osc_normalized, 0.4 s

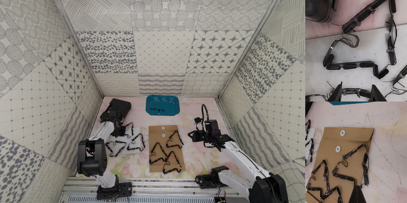R 257 -197 127, 49 50 -72, 21 -86 -46, 0. L 339 284 64, 21 -8 -97, -14 -99 5, 40. Camera -94 78 915, 65 -5 -76, -8 -100 -1

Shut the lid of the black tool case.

[0.000, 0.000, 0.000, 0.000, 0.000, 0.000, 1.00, -0.004, -0.006, -0.006, -0.004, 0.004, 0.002, 0.13]
